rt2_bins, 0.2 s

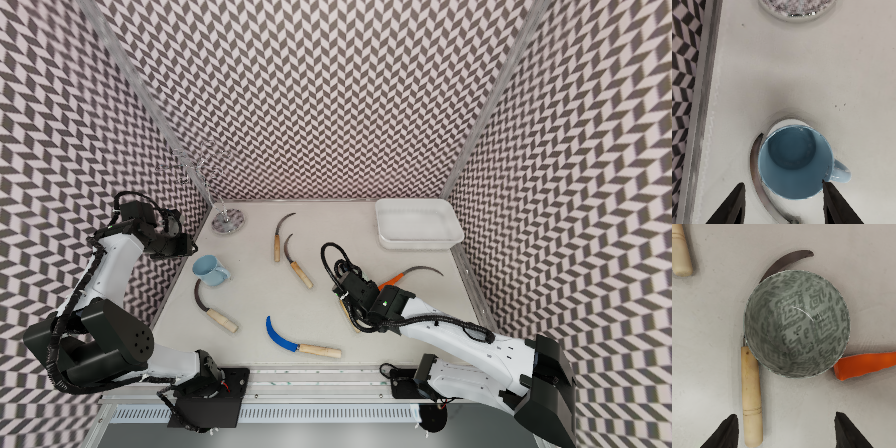R 210 -116 142, 52 10 -85, 45 -88 17, 54. L 345 440 189, 43 5 -90, 16 -99 2, 47. Camera -42 -58 798, 63 1 -78, 0 -100 -1

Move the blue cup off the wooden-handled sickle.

0 121 134 119 124 139 131 122 124 136 125 127 140 130 144
